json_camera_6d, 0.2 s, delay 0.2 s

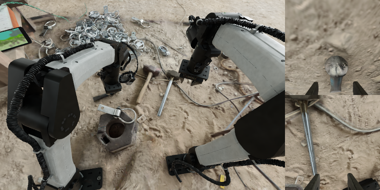R 192 -56 500, 3 46 89, 93 32 -20, 38. L -160 -21 573, -28 50 82, 41 84 -37, 47. Camera 570, 6 -46 -89
{"right": {"position": [0.192, -0.056, 0.500], "rotation": [0.372, -0.828, 0.420, 0.928, 0.317, -0.196], "gripper": 0.038}, "left": {"position": [-0.160, -0.021, 0.573], "rotation": [0.868, -0.227, 0.441, 0.406, 0.835, -0.371], "gripper": 0.047}}

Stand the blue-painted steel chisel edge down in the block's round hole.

{"right": {"position": [0.192, -0.056, 0.500], "rotation": [0.372, -0.828, 0.420, 0.928, 0.317, -0.196], "gripper": 0.038}, "left": {"position": [-0.161, -0.010, 0.596], "rotation": [0.861, -0.249, 0.443, 0.425, 0.831, -0.359], "gripper": 0.047}}
